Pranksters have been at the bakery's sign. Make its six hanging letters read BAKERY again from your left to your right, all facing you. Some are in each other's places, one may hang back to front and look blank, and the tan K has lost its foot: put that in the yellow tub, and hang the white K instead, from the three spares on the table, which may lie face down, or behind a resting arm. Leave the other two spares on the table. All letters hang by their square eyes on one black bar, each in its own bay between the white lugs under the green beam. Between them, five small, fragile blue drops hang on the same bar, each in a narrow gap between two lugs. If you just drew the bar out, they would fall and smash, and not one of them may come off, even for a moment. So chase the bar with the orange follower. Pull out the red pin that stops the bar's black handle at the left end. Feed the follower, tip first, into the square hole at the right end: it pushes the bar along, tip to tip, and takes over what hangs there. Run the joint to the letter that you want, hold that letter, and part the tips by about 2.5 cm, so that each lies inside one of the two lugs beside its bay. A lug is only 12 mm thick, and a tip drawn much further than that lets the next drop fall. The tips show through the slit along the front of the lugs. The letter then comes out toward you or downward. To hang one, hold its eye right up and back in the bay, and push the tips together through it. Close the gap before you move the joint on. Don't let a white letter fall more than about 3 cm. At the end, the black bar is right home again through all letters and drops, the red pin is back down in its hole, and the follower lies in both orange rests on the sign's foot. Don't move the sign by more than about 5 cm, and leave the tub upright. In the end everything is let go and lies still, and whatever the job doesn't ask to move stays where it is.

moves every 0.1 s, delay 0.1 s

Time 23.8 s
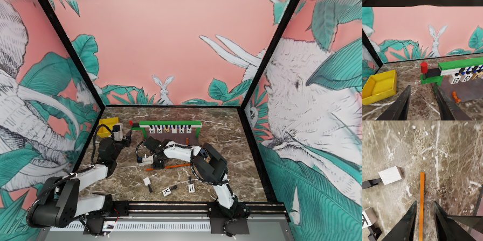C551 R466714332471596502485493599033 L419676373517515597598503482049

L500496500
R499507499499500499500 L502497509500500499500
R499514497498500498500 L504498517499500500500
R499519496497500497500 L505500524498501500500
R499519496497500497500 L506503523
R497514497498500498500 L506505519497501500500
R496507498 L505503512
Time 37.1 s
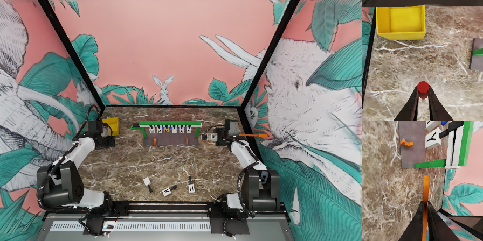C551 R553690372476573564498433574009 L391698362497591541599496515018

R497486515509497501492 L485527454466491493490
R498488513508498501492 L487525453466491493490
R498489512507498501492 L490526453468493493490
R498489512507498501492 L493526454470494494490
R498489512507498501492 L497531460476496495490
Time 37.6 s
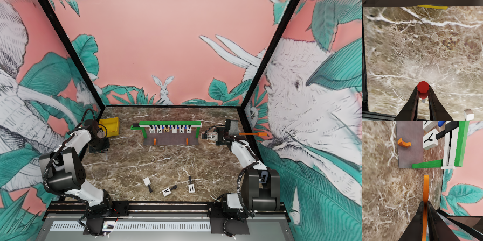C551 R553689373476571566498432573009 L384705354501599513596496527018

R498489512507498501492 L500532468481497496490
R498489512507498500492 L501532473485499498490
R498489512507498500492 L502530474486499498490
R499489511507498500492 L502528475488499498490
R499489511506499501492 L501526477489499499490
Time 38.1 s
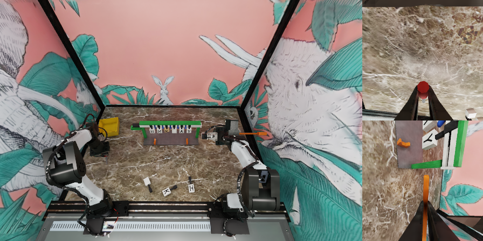C551 R553689373475571566497431572009 L383712351504600503595495530018

R499490510506499501492 L501525477489499499490
R499490510506499501492 L502525477489499499490
R499490510506499500492 L502524477489499499490
R499491509506499500492 L502523476489499499490
R499491509505499500492 L502523476489499499490
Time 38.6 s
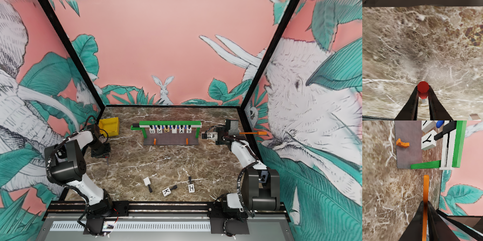C551 R553689374475570567497430572009 L383716351504600503595495530018

R499491509505499500492 L502521476488499499490
R499491509505499500492 L502519475488499499490
R499491509505499500492 L503516475488499499490
R499491509505499500492 L503515475489499499490
R499491508505499501492 L503514474488499499490
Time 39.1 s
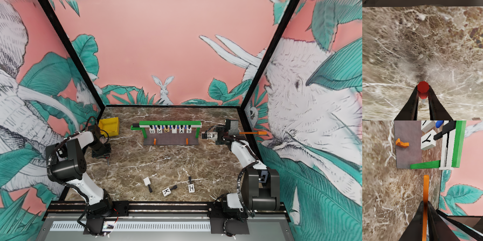C551 R553689374475570567497430571009 L383718351504600503595496530018

R499492507504499501492 L503515474488499498490
R500493505503499501492 L503514474488499498490
R500495504 L503514474488499498490
R501495503 L503514474488499498490
R501495503 L504514474488499498490
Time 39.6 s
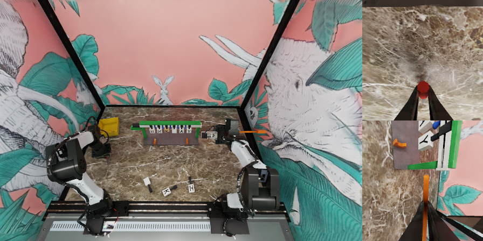C551 R552688375474568569497428570009 L382718351503600504595496530018

R501495503 L504514474488499498490
R501495503 L504512476489500499490
R501495503 L503509479490500499490
R501496502 L503509479491500499490
R500498501 L503509480491500499490
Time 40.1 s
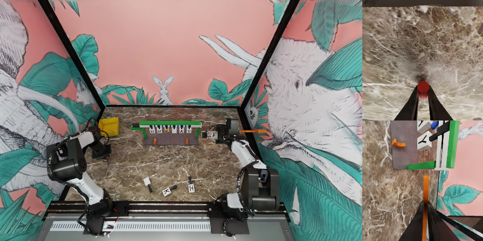C551 R552687376474567569497428569009 L383719350504600501595496530018

L503509480491500499490
L503509480491500499490
L503509480491500499490
L503509480491500499490
L503509480491500499490
L503509480491500499490
L503507483492499499490
L502504488495499499490
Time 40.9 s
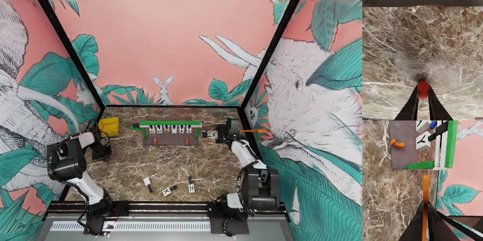C551 R552687376474567570497427569009 L383721347504600497595497530018

L501503493497499499490
L500502495
L500502496
L501502496
L501502497
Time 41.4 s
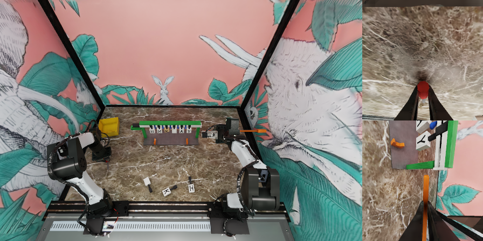C551 R552687376474567570497427569009 L383721346505600495595497531018

L501502497
R500500500503500500492 L501502497499500500529
R500500501506500500492 L501502497499500500529
R501501501512500500492 L501502497499500500524
R501501500517500500493
R502497501522500500493 L500494500
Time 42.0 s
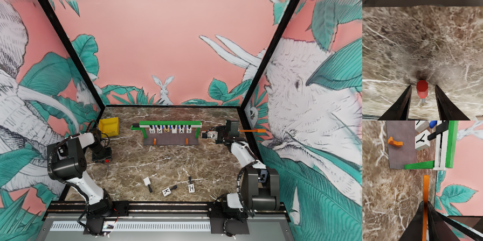C551 R552689376473563573497424565009 L383721345505600494595497531046

R503489505527501500493 L500487500
R504484508529501500493 L500477501
R503481510529501500493 L499468505
R503479510529501500492 L498464507
R503480510528500500492 L498465506
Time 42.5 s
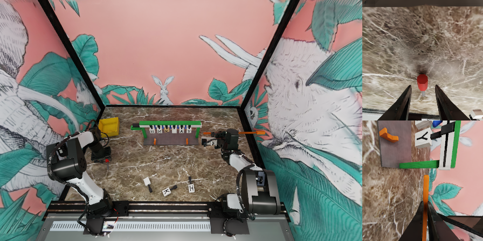C551 R553691376473543586496410544009 L383717345505600492595497531046

R504485507526501501492 L500473502
R504486506525501501492 L500479501
R503484507525501501492 L500485501
R502481509525501501492 L499487503
R502480514523501501492 L499488505
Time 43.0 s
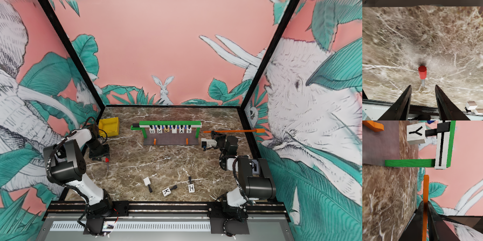C551 R553692380473521594496402521009 L383712345506599491595497531046

R501480515520501501492 L498488506503500501500
R501480514516501501492 L498488506503500501500
R500478514513501502492 L498488507504500501500
R500479513510501502492 L498489506503500501500
R499485511507501502492 L498489506503500501500
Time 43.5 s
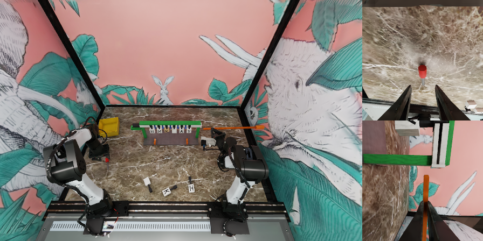C551 R553689386472505596496400504009 L383712345506599490595497531046

R500492510504501502492 L498490506503500501500
R500496507503501502492 L498490506504500501500
R500496507 L499490506504500501500
R499496508 L499490506503500501500
R499495507 L498490506504500501500
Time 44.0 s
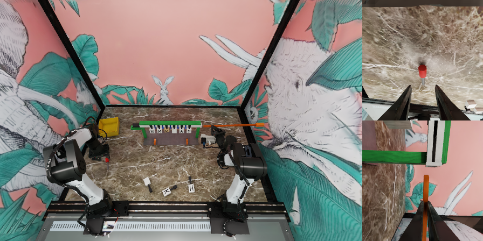C551 R553688389472503596496400502009 L383711345506599490595497531046

R499496505 L498490506504500501500
R499497502 L498490506504500501500
R499498501 L499490506504500501500
R499498501 L498490506503500501500
R499498501 L499491505503500501500
R499498501 L499492505
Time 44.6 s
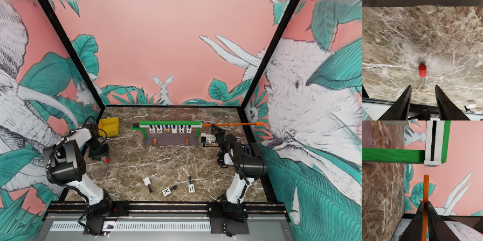C551 R553688390472502596496400501009 L383711345506599491595497531046

R499498501 L499493504
R499498501 L499493504
R500497501 L499493504
R501498501 L499493504
R501498501 L499494503
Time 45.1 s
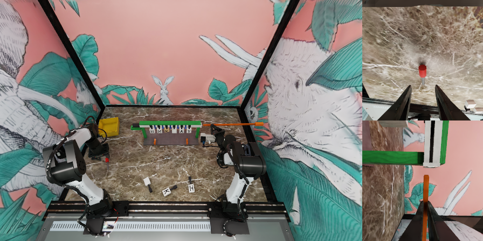C551 R553688390472501596497400500009 L383710345506599491595497531046

L499495503
L500498501
hold
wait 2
R499498498
R498497496
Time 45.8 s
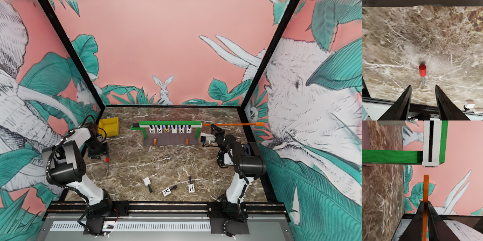C551 R553687390473501596497400500009 L383709346505600493595497531046

R497497495
R498497494
R499497494
R500497494
R500497494
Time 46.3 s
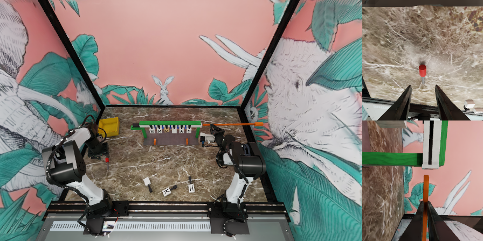C551 R552687390473501596497400500009 L383709346505600493595497531046

R500497494
R500497494
R500497495
R500499498
R500502499
R500504499
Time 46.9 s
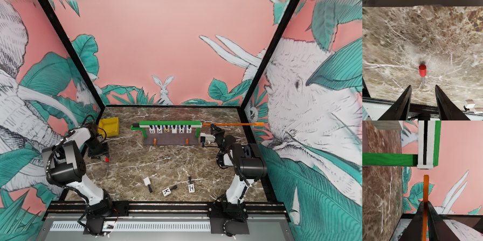C551 R552686389473499596497400498009 L383709346505600493595497531046

R500504499
R500504499
R500504499
R500504499
R500503500
R500503500
R500502500
R500502500
R500502500
R500502500
R500502500
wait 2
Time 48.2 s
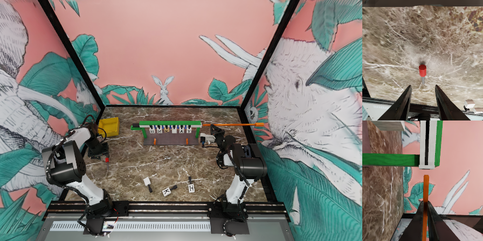C551 R552686389473500596497400499009 L383709346505600493595497531046

hold
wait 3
R497500500
R494500500
R492500500
R492500500
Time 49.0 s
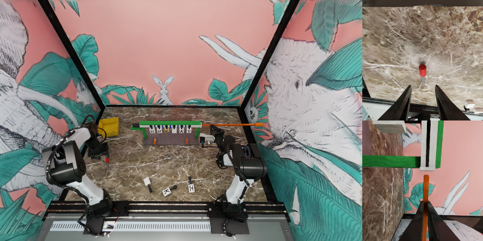C551 R551687389473501596497400500009 L383709346505600493595497531046

R493500501
R493500501
R493500501
R493500501
R494500501
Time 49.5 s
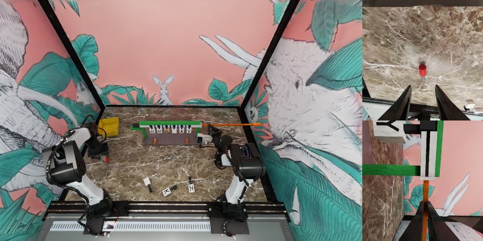C551 R548687389473501596497400500009 L383709346505600493595497531046

R493500501
R493500501
R494500501
R493500501
R491500501
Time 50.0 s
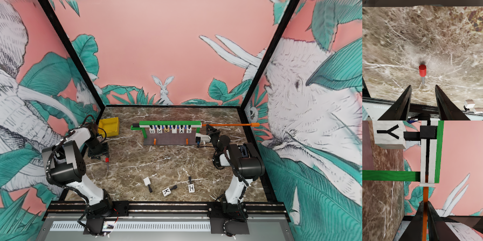C551 R545687389473501596497400500009 L383709346505600493595497531046

R492500501
R492500501
R491500501
R491500501
R491500502
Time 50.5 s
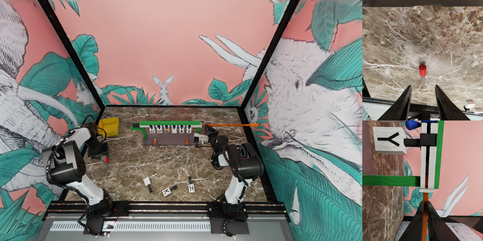C551 R543687388474501597497400500009 L383709346505600493595497531046

R491500502
R493500502
R494500502
R495500502
R495500502
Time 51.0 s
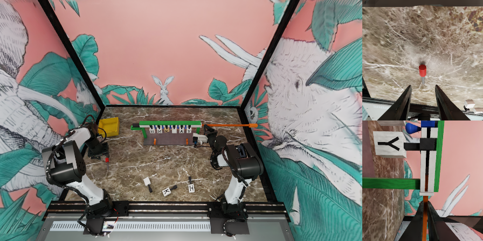C551 R542687388475501597497400500009 L383709346505600493595497531046

R495500502
R495500502
R496500502
R498501502
hold
hold
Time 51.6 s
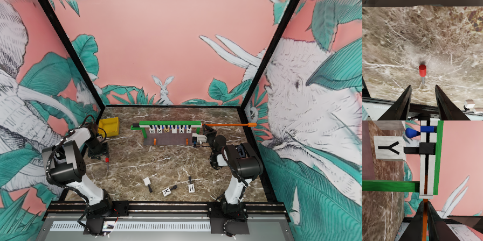C551 R540686389474501596497400500009 L383709346505600493595497531046

hold
hold
hold
hold
hold
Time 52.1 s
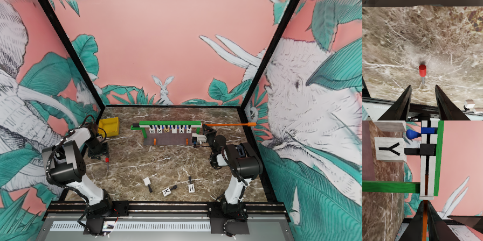C551 R540687389473501596497400500009 L383709346505600493595497531046

R501500500500501500534 L505498501502502502495
R500500500500500500534 L509496502504504504495
R500500500500500500524 L518492503508508508500
L525491503510510511500
R504502492 L530490504512512513500
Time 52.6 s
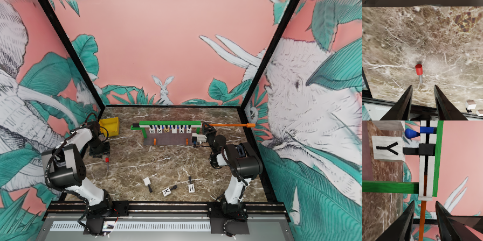C551 R540686389473500596496400499041 L387706347500600499597500524042

R508503484 L529489508513511514500
R519503473 L529491510515510515500
R527502465 L530492512516509514500
R526495472500502502500 L519496510512505511500
R529492482 L516497511512503510500
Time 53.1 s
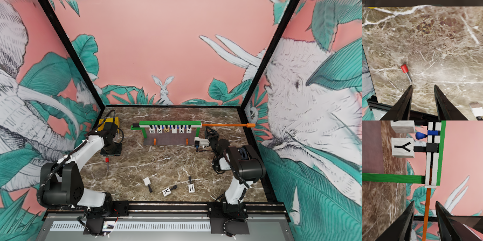C551 R545688382473502596496400501041 L403700349487598518599513504042

R533495489501501502500 L517497512513503509500
R542500490 L522497512514504509500
R544502489499502502500 L527495514515505508500
R540503489 L526495516516504508500
R537504490498499502500 L527495516517504508500
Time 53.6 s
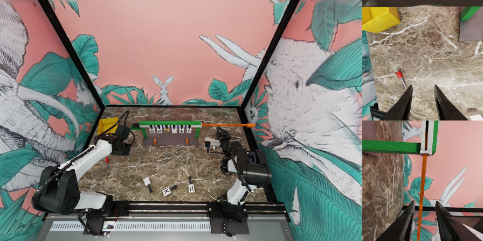C551 R561686380478499598496400498041 L414697352481592533597522495042

R538506491497499503500 L529495516518503507500
R538507493497499503500 L531493517519503506500
R539508495497499503500 L531493518520502505500
R539508495497499504500 L533494518520502504500
R539507495497499504500 L534497518520502503500
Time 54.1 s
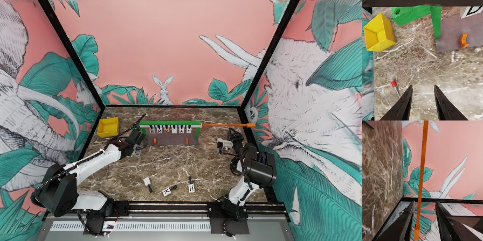C551 R580685379481498598494400497041 L429694355481583552595530488042

R539507495497499504500 L536499517520502503500
R540508495496499505500 L537498517520502501500
R540510495496499505500 L539497517521502500500
R540512495495500506500 L540496516521502499500
R537514495494500507500 L541497515521502498500
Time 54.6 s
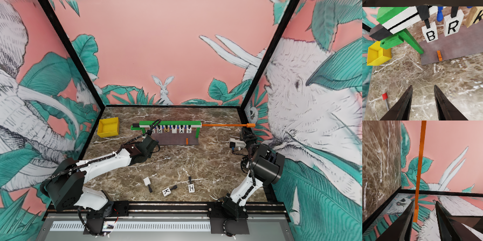C551 R600684378484496599491401494041 L448693358486569571592535484042

R535515495494500508500 L542497514521502496500
R535516495493500509500 L542497514521501495500
R524517495493500509500 L528497511517500496500
R520516498493500510500 L529497511517500495500
R518516500493500510500 L533496510518501494500
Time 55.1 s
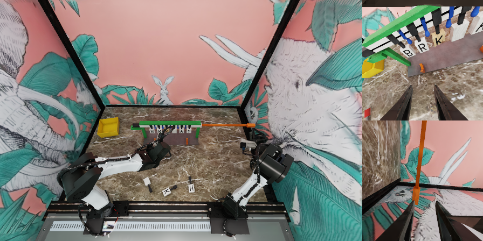C551 R613684378485495599490401494041 L463693361494555583593533484042

R524516502493501510500 L539499509518502494500
R520516506493502510500 L544502508518503492500
R511517511493502510500 L544499509519502490500
R504517512493501510500 L538496510518501489500
R502517510493502510500 L541495510518502487500
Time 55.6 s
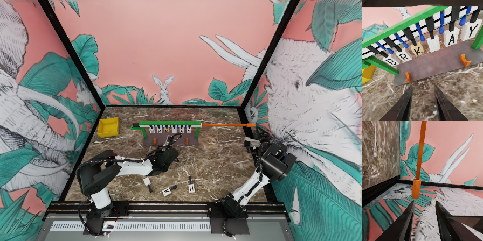C551 R619684381484495599489401494041 L479698361503541591593532482042

R501516509493502510500 L544493511518502485500
R502516506493503510500 L539493509516501486500
R504516504493503509500 L539495508516502485500
R504516501493503509500 L538494509516502484500
R504515500494503509500 L530494508514501486500
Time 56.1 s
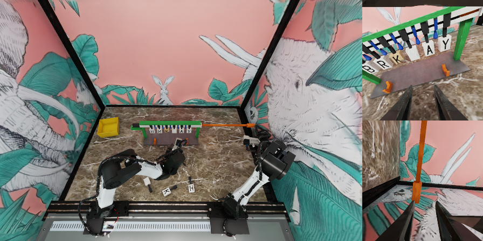C551 R618685384484496599490401494041 L492701363512528595595524481042

R503515500494503509500 L521494515512498487500
R503515500494503509500 L513490521510496488500
R503514500494503509500 L510491524509495489500
R503514500494503508500 L503495518506496493500
R503514500494503508500 L498499516505495495500
